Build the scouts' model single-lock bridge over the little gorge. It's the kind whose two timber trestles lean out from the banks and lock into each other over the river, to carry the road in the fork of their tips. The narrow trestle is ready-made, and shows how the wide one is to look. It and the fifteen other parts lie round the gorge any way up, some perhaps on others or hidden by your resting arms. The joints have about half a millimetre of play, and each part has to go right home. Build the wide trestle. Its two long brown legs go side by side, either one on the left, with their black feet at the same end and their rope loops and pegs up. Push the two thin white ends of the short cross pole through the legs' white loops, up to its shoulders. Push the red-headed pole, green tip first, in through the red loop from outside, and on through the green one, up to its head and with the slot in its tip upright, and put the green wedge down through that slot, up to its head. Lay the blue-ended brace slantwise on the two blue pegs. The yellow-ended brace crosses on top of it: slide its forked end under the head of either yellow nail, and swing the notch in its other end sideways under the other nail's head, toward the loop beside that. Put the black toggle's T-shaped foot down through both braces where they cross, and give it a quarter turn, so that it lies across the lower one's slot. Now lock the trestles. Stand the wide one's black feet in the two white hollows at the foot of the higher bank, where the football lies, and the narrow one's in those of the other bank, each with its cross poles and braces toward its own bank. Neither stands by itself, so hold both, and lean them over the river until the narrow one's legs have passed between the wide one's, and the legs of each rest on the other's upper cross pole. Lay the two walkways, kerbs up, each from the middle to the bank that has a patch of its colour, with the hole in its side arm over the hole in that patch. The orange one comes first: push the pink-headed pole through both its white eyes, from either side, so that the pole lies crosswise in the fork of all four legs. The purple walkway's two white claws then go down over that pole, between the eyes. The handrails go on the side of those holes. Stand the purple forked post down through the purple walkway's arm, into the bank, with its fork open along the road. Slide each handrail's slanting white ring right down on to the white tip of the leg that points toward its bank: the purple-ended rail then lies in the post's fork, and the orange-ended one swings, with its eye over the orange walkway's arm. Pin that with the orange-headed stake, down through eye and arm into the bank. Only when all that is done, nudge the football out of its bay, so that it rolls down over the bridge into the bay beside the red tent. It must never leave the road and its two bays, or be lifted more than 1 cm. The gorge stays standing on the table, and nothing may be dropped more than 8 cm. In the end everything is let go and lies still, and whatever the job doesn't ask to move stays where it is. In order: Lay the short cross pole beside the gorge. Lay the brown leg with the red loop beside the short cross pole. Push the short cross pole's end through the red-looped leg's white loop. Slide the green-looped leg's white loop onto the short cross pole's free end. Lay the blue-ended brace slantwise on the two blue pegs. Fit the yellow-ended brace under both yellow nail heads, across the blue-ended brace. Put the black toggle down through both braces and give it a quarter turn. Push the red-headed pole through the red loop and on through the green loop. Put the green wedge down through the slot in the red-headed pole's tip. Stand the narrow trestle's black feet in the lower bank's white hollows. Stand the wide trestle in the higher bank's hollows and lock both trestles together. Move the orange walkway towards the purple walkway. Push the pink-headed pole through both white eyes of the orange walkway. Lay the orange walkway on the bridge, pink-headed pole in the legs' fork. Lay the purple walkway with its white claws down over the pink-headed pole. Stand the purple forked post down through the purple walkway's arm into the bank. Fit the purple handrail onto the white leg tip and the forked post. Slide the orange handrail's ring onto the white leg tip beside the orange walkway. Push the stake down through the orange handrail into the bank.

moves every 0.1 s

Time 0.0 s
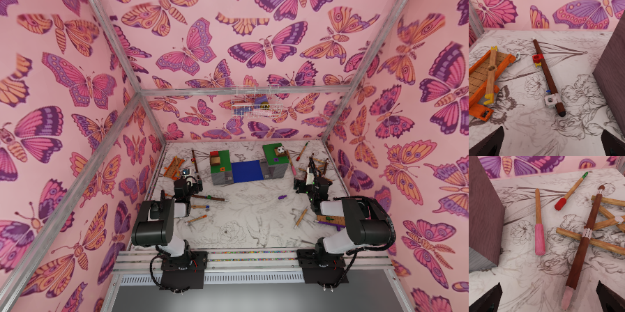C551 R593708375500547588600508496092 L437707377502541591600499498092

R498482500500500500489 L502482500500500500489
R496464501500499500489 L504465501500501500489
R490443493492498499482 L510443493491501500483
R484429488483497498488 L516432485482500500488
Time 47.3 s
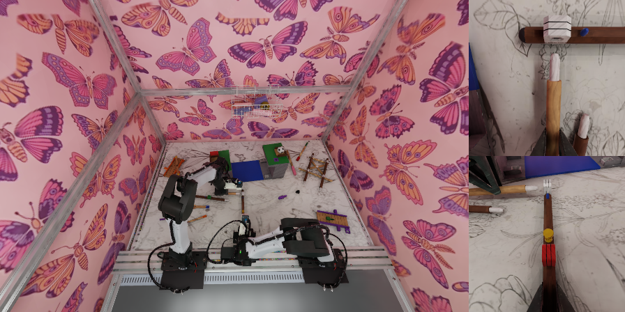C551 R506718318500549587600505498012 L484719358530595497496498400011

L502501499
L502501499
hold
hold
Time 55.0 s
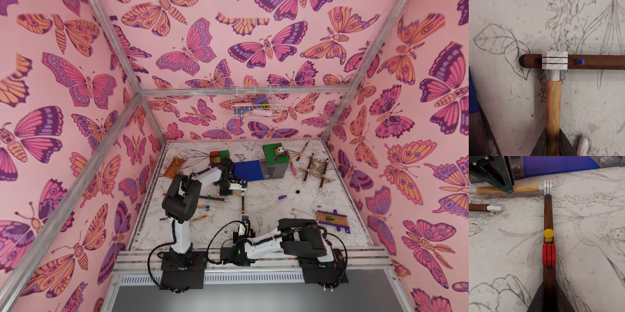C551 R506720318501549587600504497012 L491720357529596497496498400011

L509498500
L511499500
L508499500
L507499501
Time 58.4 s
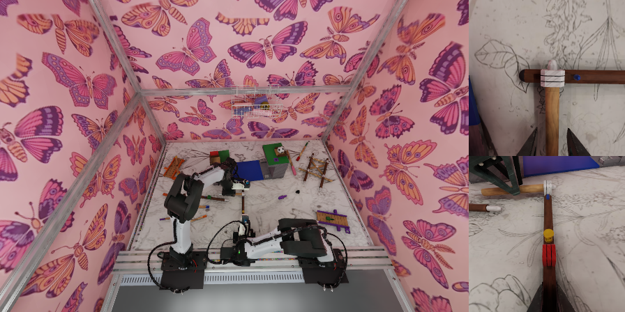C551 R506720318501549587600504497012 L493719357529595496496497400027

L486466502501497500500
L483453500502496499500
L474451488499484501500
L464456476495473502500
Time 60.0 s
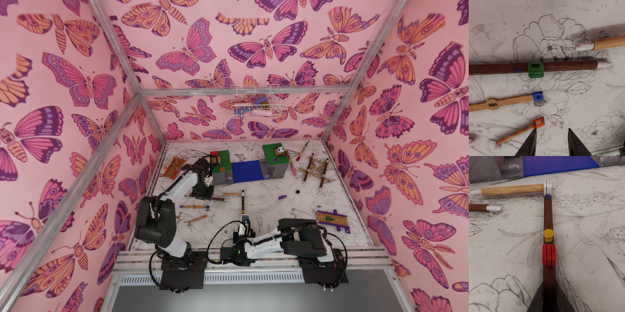C551 R506720318501549587600504496012 L462704342516599499598484490030

L480497498494447506500
L480500498494447506500
L480499502496447506500
L481498506497447505500
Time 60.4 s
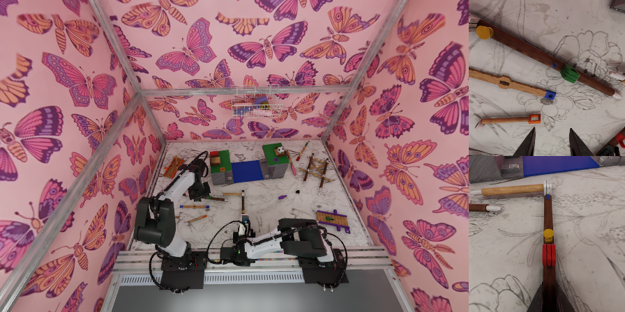C551 R506720318501549587600504496012 L457705343512599501591489539031

L481499509497447505500
L482502511497447505500
L482505516498448506500
L483505521500449506500
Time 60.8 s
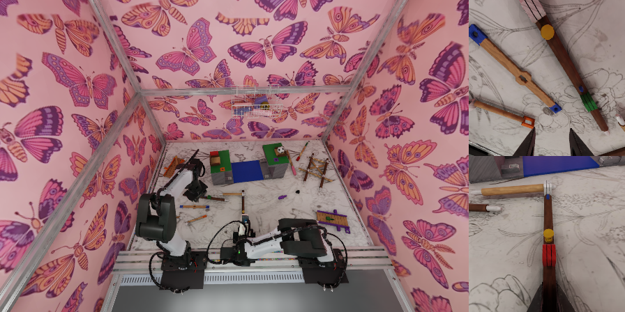C551 R506720318501549587600504497012 L452708346506600499562497578031

L485505525501453505500
L486506527502457505500
L488507526503465504500
L490507524503472504500
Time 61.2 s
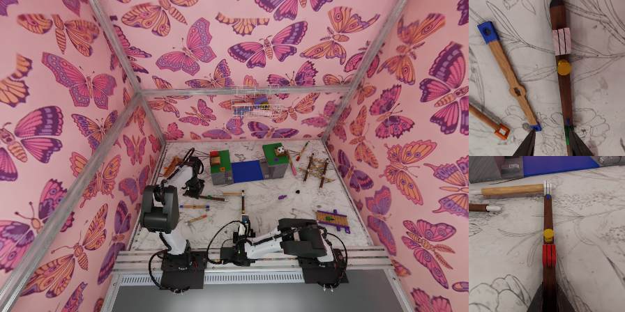C551 R506720318501549587600504497012 L448712352502600499529500596031

L493502518503481503500
L496498513503488503500
L497494509503493502500
L498494506502495502500
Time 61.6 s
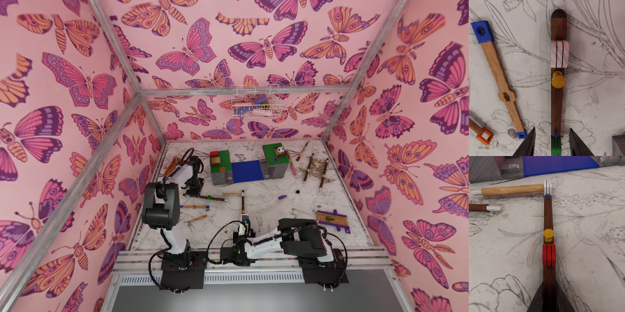C551 R506720318501549587600504497012 L447714355501600501518499598031

L498494505501497501500
L498494504501498501500
L498495503
L498498500
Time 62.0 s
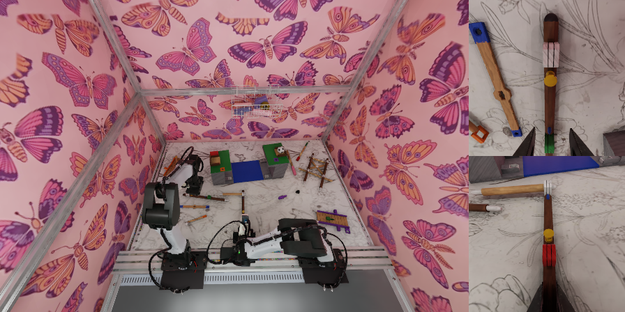C551 R506720318501549587600504497012 L447713357500600503516497599031

L499499498
L499499498
hold
hold
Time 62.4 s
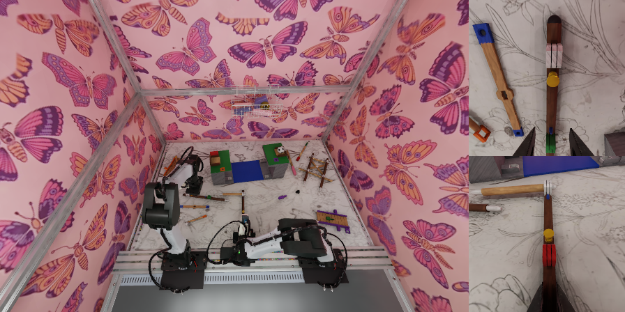C551 R506720318501549587600504497012 L446712357500600502516498599031

hold
L499508498
L498516496499500500500
L497522496
L498525496
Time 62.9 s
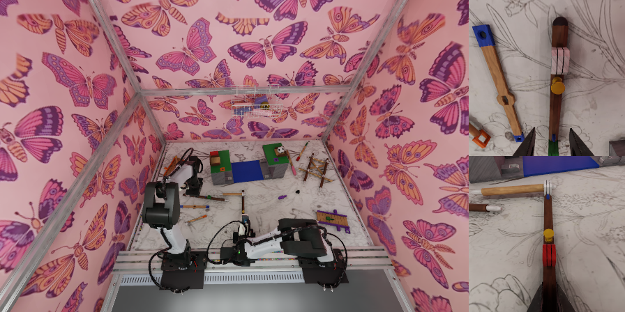C551 R506720318501549587600504497012 L446715356500600500515500599031

L498523499
L500515501
L500513501
L500513499
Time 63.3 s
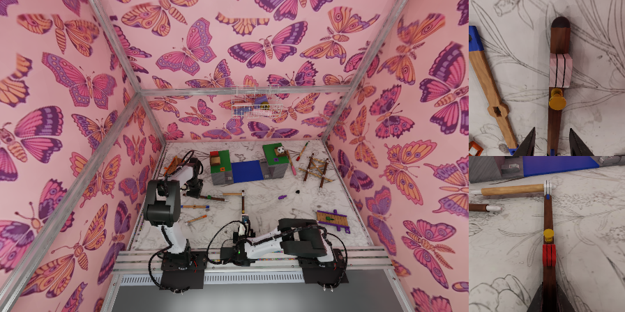C551 R506720318501549587600504497012 L445719357500600501514499599031

L500515498
L500516497
L500514499
L500512500501501500500
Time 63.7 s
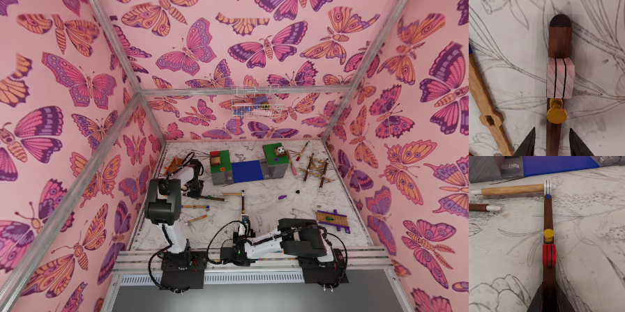C551 R506720318501549587600504497012 L445722357500600501514499599031

L500509500
L500508498
L500507497
L500507496
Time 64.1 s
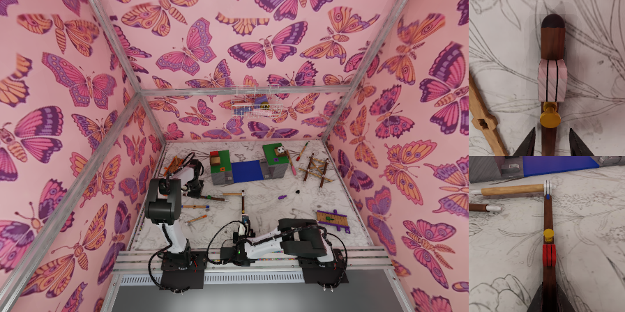C551 R506720318501549587600504497012 L446723358500600502514498599031

L500506496
L500506495
L500505496
L500503498
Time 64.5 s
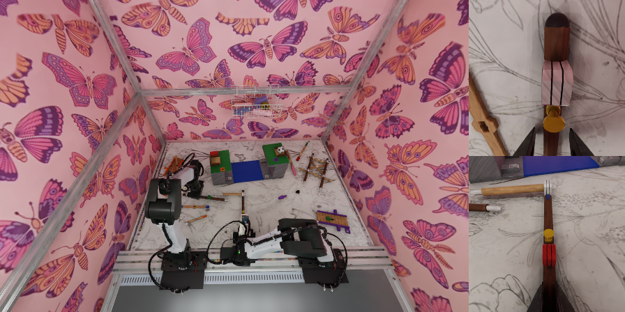C551 R506720318501549587600504497012 L445723357500600502514498599031

L500503498
L500503498
L500503498
L500503498
L500503498
L500503498
L500504498
L500503498
L500503498
L500503498499501500468
L500503498499501500468
L500503497499500500487
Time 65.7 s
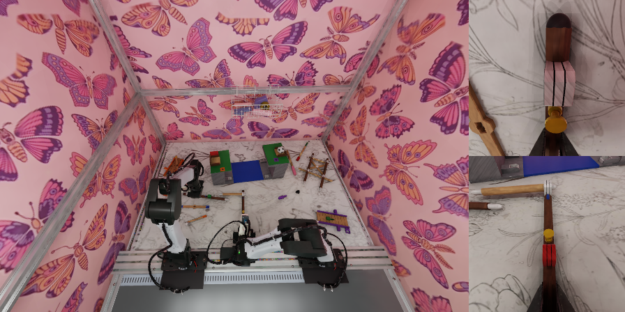C551 R506720318501549587600504497012 L446723358500600503515497599012

L500503496499500500488
L500503496499500500488
L500503495
L500495498500500500490
L500486501501500499490
L500478500
L500470500
L501465501501500500490
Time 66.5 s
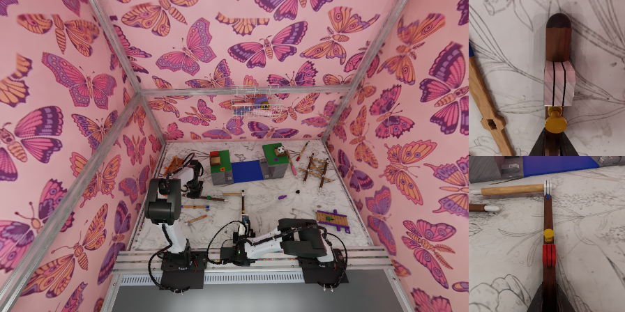C551 R506720318501549587600504497012 L445722356500600499515501599012

L502461503502501499490
L502468504503501499490
L502476502
L502481503503500499490
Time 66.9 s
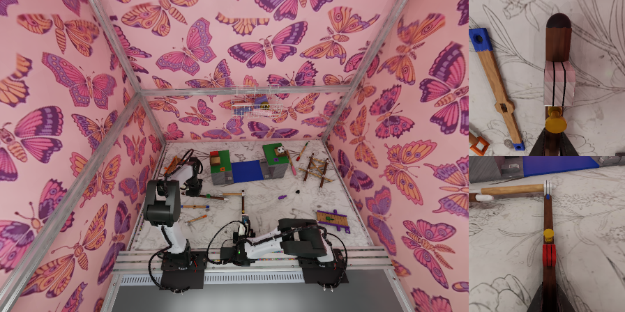C551 R506720318501549587600504497012 L445717355499600498515502599012

L502482505504500499490
L502482507505500499490
L502482508505500499490
L502484507505500499490
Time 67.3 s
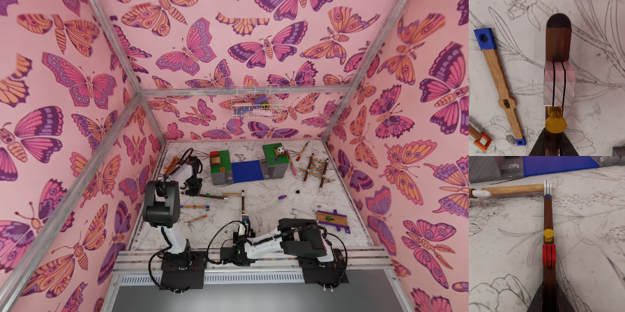C551 R506720318501549587600504497012 L445715356500600500515500599012

L502490505503500499490
L502497501
hold
hold
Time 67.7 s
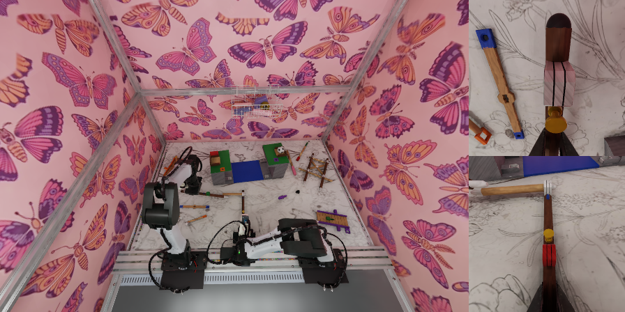C551 R506720318501549587600504497012 L445713357500600502515498599012

hold
hold
L505496487500508500490
L510490473499516500490
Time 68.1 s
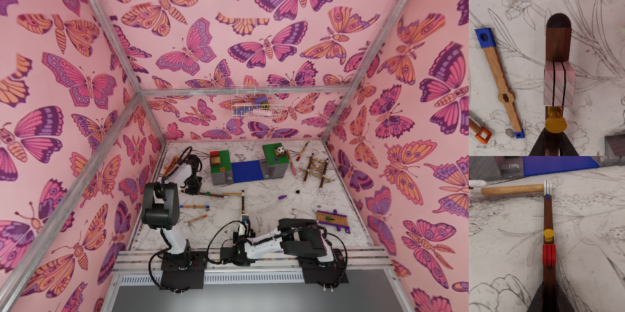C551 R506720318501549587600504497012 L446712356500600502517498598012

L512486457499527500490
L512485448498535500490
L510492449497541500490
L509499454496544500490
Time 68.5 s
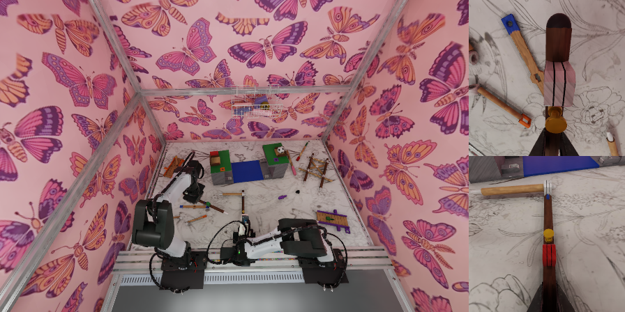C551 R506720318501549587600504497012 L450706342501600503548497588012

L509507463495546500490
L510511470496548499490
L511516480496547499490
L513519487496546499490
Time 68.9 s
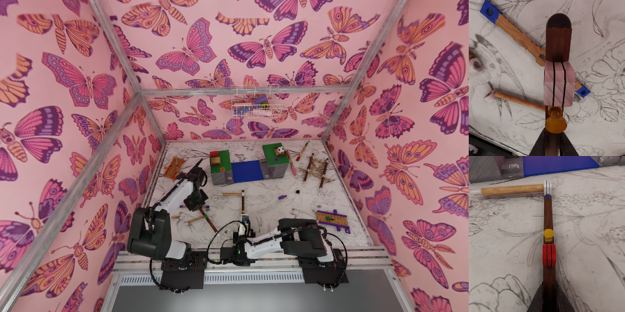C551 R506720318501549587600504497012 L453708332502600498581499558012

L516517500499542498490
L517517509501537498490
L519520515502533498490
L521522518502530498490
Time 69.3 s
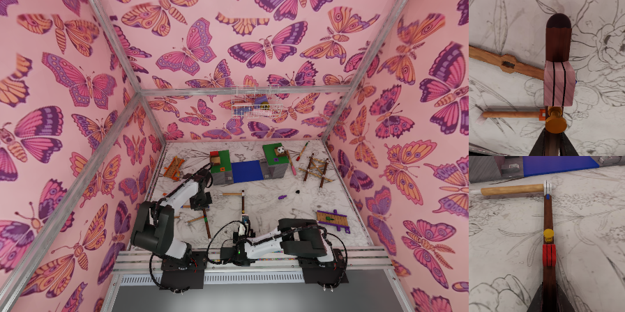C551 R506720318501549587600504497012 L458713333503600496597498526012

L524523522502526498490
L526523526503523498490
L526520527504518498490
L523518524504514498490
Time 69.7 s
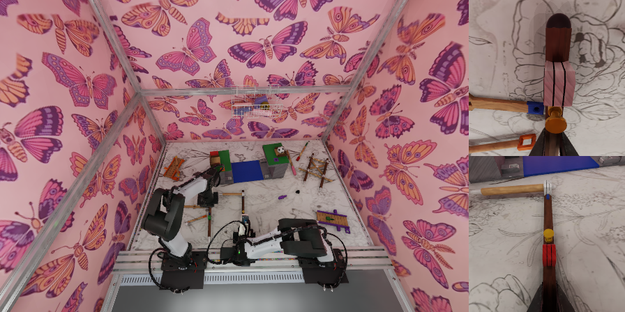C551 R506720318501549587600504497012 L465719338503600495600497504012

L518515519503510498490
L514513515503507498490
L510510510502504499490
L507507507502503499490
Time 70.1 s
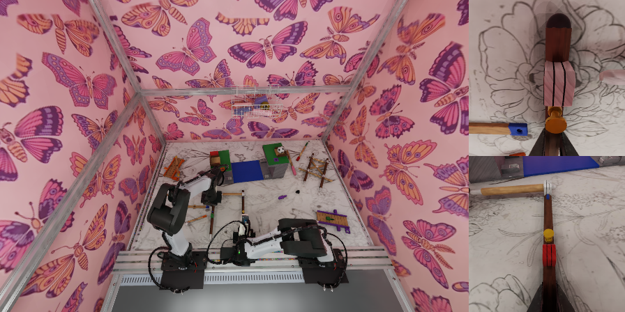C551 R506720318501549587600504497012 L468721342504600496600496499012

L505505505
L504505505
L503505504
L503505504
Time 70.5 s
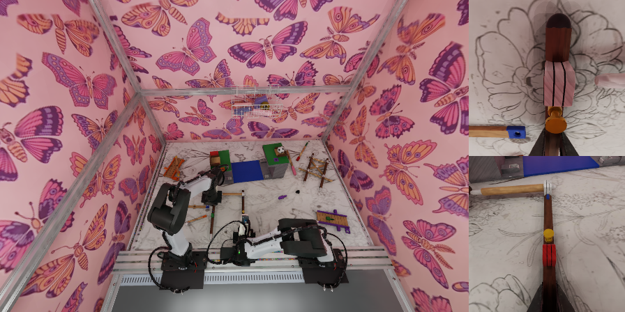C551 R506720318501549587600504497012 L468722342504600497600496498012

L503504503
L502503502
L501501501
hold
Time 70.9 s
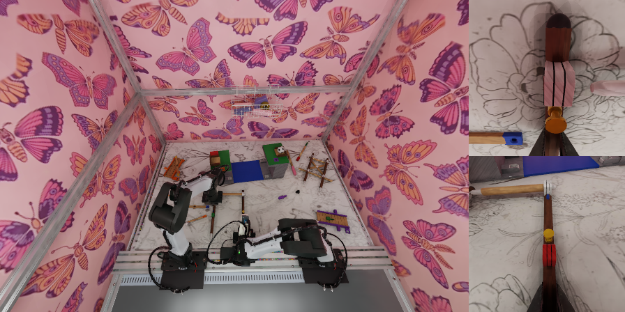C551 R506720318501549587600504497012 L469723343505600498600495497012

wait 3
R497494501500500502490 L501496500
R495487501500500504490 L503491500501500499490
R497488501500500502490 L503491498500500500490
R500489500500499501490 L502493494
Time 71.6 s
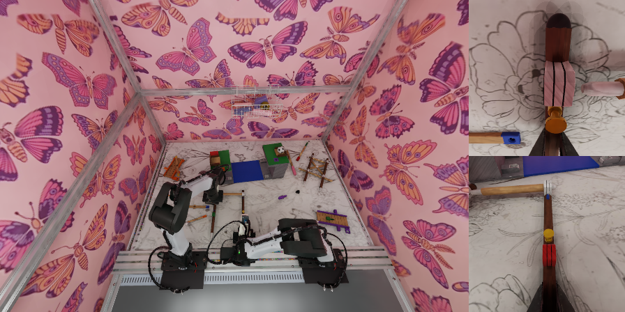C551 R506720318501549587600504497012 L470722343505600498600495496012

R500489500 L501494493
R500489500 L499494495
R500489500 L499495496
R499489500 L498495497
R500489500 L498494497
R499489500 L498494497
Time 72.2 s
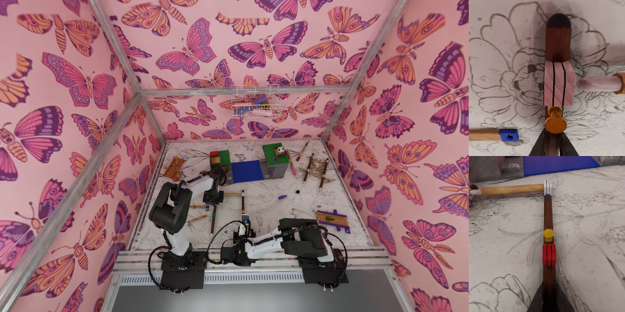C551 R506719318500550587600505497012 L470722342505600497600495495012

R499490500 L499495497
R499491501 L499496498
R499493502 L499498498
R499494502 L499500498
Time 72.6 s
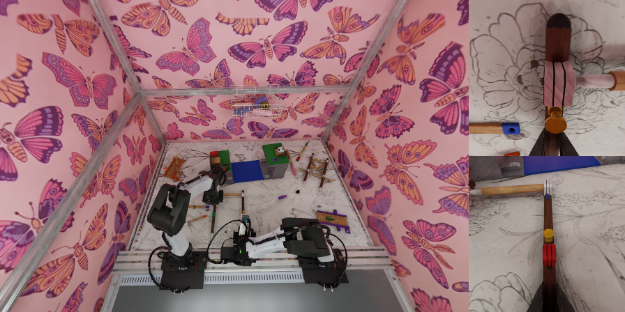C551 R506719317500551586600505497012 L470720342505600498600495496012

R499494502 L499501498
R499494502 L499501499
R499494502
R498495502
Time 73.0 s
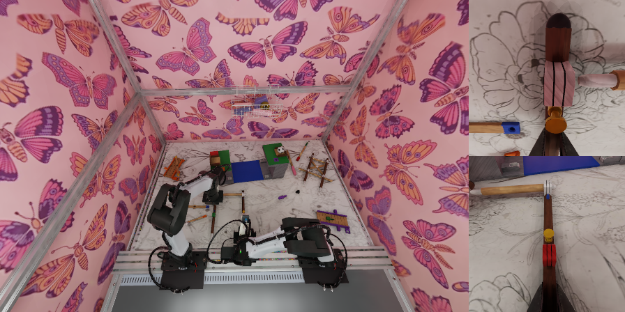C551 R507718317500551586600504497012 L470720342505600498600495496012

R498495502
R499496502
R499496502
R499497502
